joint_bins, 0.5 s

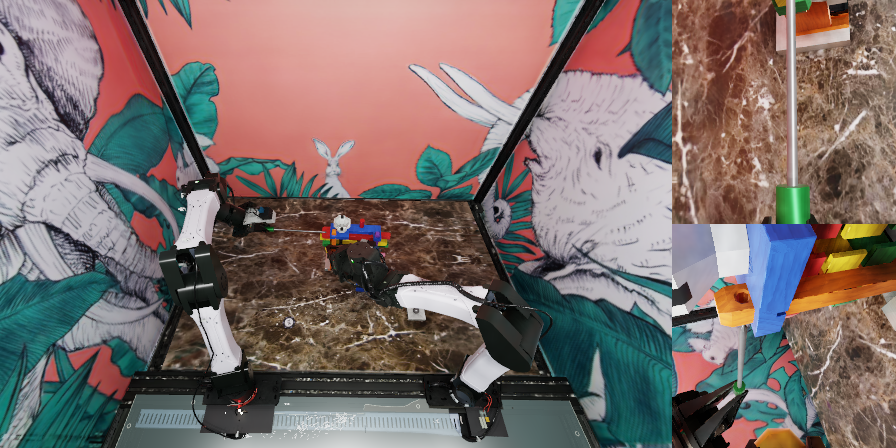R joints 53 96 59 14 13 100, 333 68 195, 73 57 -37, -34 -17 -93, 21. L joints 12 115 112 -80 39 108, 417 278 196, 22 -61 -76, -95 4 -30, 15. Camera -129 56 874, 64 -1 -77, 1 -100 1

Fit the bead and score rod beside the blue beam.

128 129 128 129 128 128 22 123 128 130 129 128 127 0
